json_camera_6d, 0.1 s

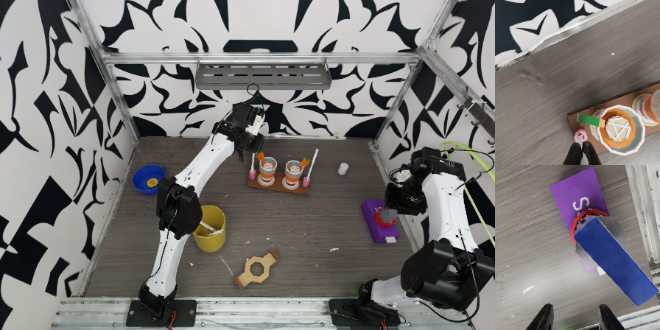R 451 135 796, 5 50 86, 93 28 -22, 35. L 25 -80 938, 30 4 95, 88 38 -29, 4. Camera 883, 1 -64 -77
{"right": {"position": [0.451, 0.135, 0.796], "rotation": [0.351, -0.817, 0.457, 0.935, 0.279, -0.219], "gripper": 0.035}, "left": {"position": [0.025, -0.080, 0.938], "rotation": [0.375, -0.923, -0.084, 0.877, 0.383, -0.291], "gripper": 0.004}}

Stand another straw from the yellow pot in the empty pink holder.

{"right": {"position": [0.451, 0.135, 0.796], "rotation": [0.351, -0.817, 0.458, 0.935, 0.279, -0.219], "gripper": 0.036}, "left": {"position": [0.025, -0.082, 0.933], "rotation": [0.366, -0.925, -0.106, 0.877, 0.380, -0.293], "gripper": 0.000}}
